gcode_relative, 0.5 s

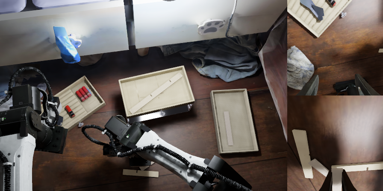R 258 17 35, -4 -5 -100, 99 -11 -3, 16. L 306 266 180, -1 0 -100, -26 -97 0, 60. Camera 143 26 967, 32 -5 -95, -14 -99 0

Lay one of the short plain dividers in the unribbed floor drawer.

T1 G91 G1 X0.2 Y0.2 Z0.9 A-0.3 B-0.2 C0.0 S9.8
T2 G91 G1 X0.0 Y0.0 Z0.0 A0.0 B0.0 C0.0 S60.3
